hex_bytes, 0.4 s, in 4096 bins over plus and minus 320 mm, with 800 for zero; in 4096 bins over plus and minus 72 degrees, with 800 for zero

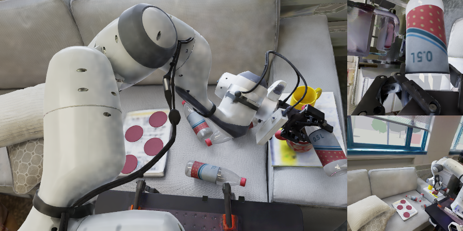R 234 834 387, 80 41 -44, -49 87 -7, 66. Camera 1069, -22 82 53, 97 26 0

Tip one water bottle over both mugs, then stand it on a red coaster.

6A87C27B086F866771AF8
